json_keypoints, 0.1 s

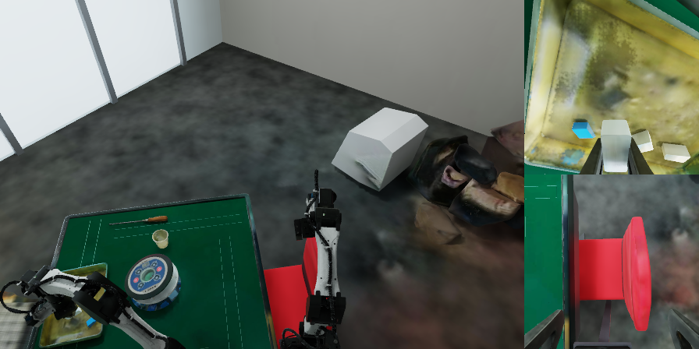R 276 -273 305, 47 0 -88, -1 -100 -1, 94. L 211 603 72, 3 5 -100, 88 48 5, 21. Camera -439 4 1328, 70 -10 -71, -14 -99 0
{"right": {"points": [219.7, -273.0, 411.4, 276.4, -215.6, 305.8, 275.6, -329.6, 304.9]}, "left": {"points": [207.8, 597.7, 191.8, 229.2, 613.0, 72.9, 193.4, 593.4, 71.0]}}

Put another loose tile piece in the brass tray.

{"right": {"points": [219.6, -273.0, 411.5, 276.3, -215.5, 306.0, 275.5, -329.5, 305.1]}, "left": {"points": [207.9, 608.1, 163.7, 220.4, 619.2, 44.4, 202.6, 610.0, 43.4]}}
